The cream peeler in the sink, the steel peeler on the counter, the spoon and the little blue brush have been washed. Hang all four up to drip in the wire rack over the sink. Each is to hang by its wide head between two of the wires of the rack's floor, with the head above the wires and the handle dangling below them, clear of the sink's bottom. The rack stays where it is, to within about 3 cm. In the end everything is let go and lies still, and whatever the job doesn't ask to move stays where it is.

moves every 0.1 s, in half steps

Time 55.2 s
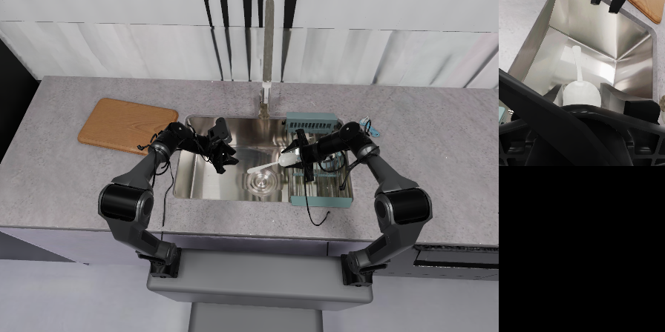C561 R531707374427567514478457588042 L489709378569572511474509596032

R569472519544484466490 L504480500479482487500
R567472521544484466490 L500476498479482487500
R567474523542486464490 L500470498479484485507
R567476525542486464490 L500466500479486485507
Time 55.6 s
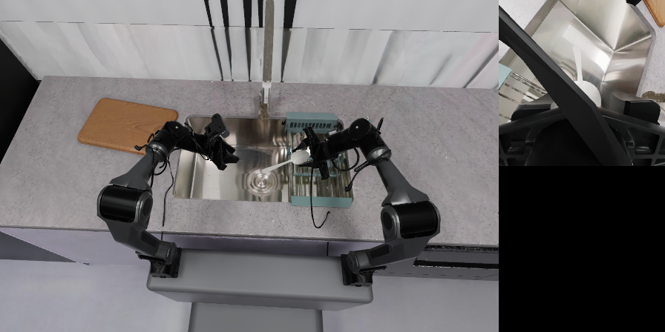C561 R540702373436574520460446574042 L489706378572568511465522591036

R567480527542488462490 L504466500479486485507
R567482529544488462490 L506468500479486485500
R566488533546490460490 L510470500479484485505
R566492535546490460490 L512472499481482485500
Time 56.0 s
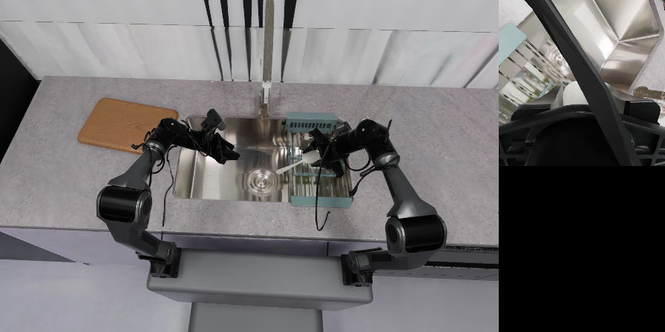C561 R548698372447580526443443559042 L489702378576564510459535584043

R562502539546490460490 L514474499481480485505
R558510541546490458490 L516476501481480485500
R552514542544488458490 L518482501481480485505
R550514542544486456490 L520486501481480485500
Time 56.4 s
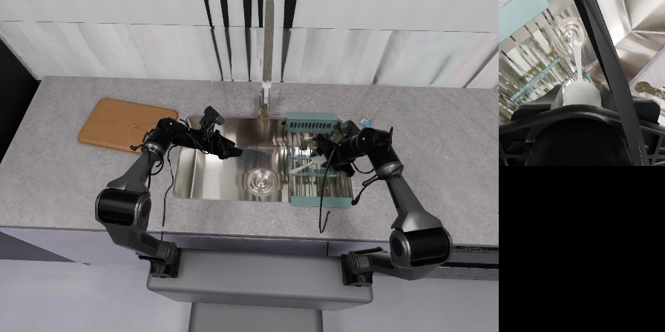C561 R554700371458584535428446544042 L491698378579559512454546576049

R544514540540480456490 L522488501483478485505
R540514538536476454490 L524490501483478487500
R538512536530472454490 L524490501483476487500
R536512534524472455490 L524490501481476487500
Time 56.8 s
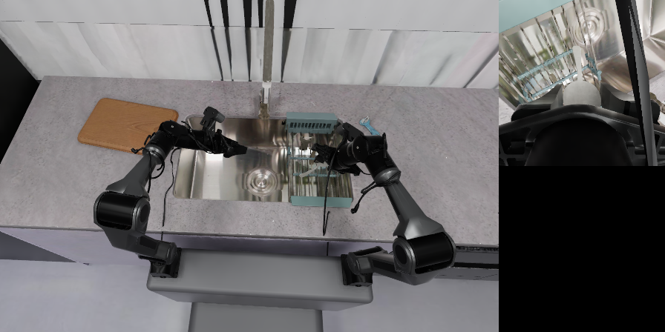C561 R558703369469588536413458527042 L494695378582555517449556565053

R536510532518472453490 L522490503481476487500
R535512526510470453490 L522492503481478487500
R537514524502472452490 L522492503483478487500
R539518528500472452490 L522492503483478487500
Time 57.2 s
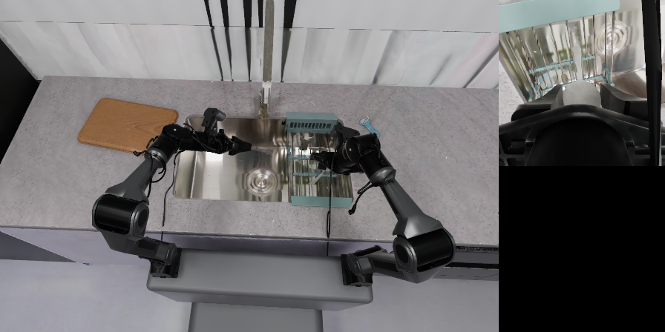C561 R561705366482594528403477512042 L498693378583551522446565553053

R536526536502480460490 L516494503486480491500
R532530540507486470490 L512496501490484492500
R526528545509490478490 L508500502494490494500
R522528543511492479490 L506502502496492496500
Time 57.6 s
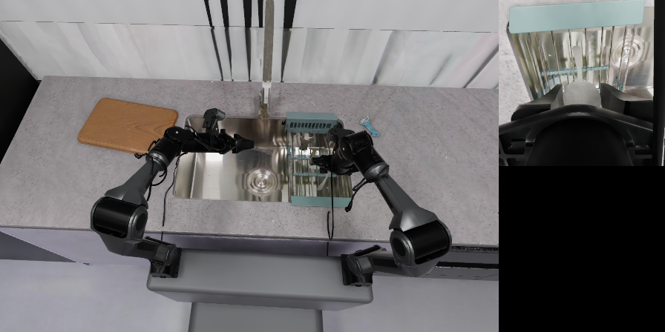C561 R563709365490597522401488506042 L499692378584549525445571545053

R520528543511492481490 L506502502498494498500
R520526543511492483490 L506502500498494498500
R520524545513494483490 L506502500496494498500
R520524545513494483490 L506504500496494498500
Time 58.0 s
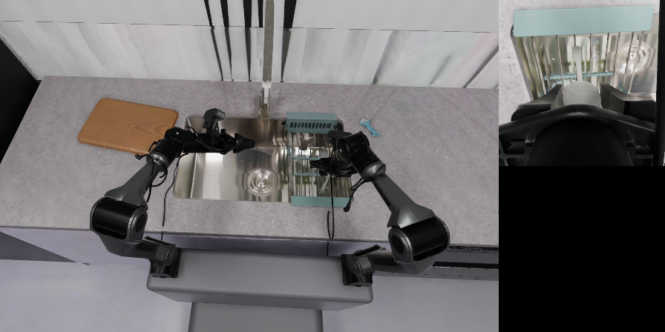C561 R564712365493598520400492505042 L500691378584548526445572542053

R520522545513494483490 L504504500
R518516545513494485490 L504504500
R516512545515494487490 L502504500
R514508543515494487490 L502504500
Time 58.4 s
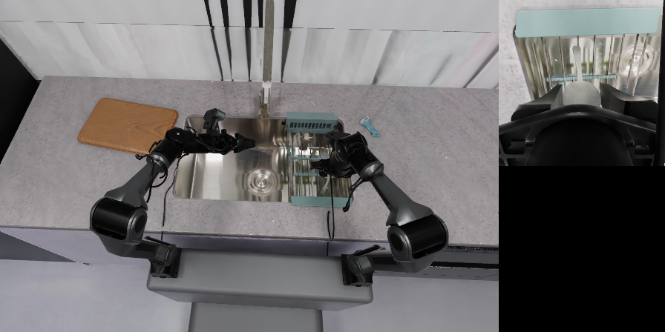C561 R565714365494598519400493504042 L500692378584548527445573541053

R514508543515496489490 L502504502
R514506543515496489490
R516508543515496489490
R514506539513496489490
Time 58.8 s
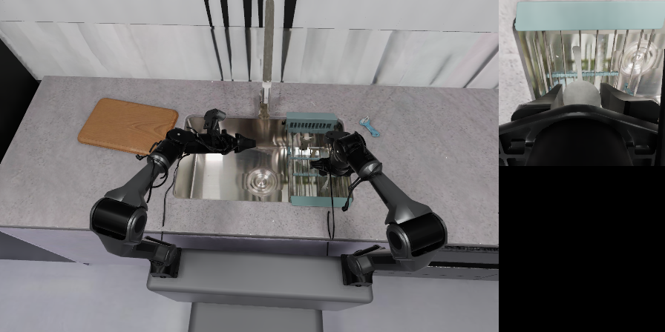C561 R565715367496598521400496503042 L500692379583548528445573541053

R511502529512498491490
R507498518508498496490
R502496510
R500498504
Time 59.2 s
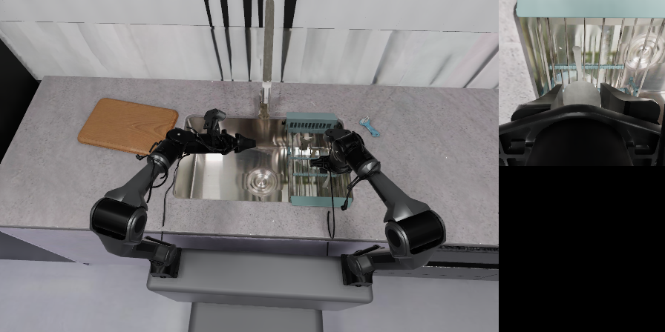C561 R566715370498597525400498502042 L500692378583548528445573541053

hold
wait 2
R502514500
R506528498498498500490
R506548498
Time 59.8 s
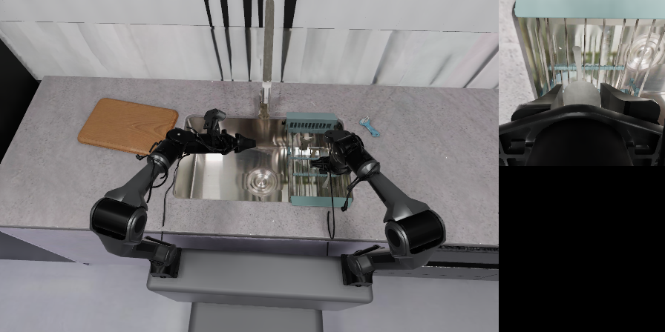C561 R567717370498597525400498501042 L500692378583548528445573541053

R506560502
R506574506
R506582510
R504560508
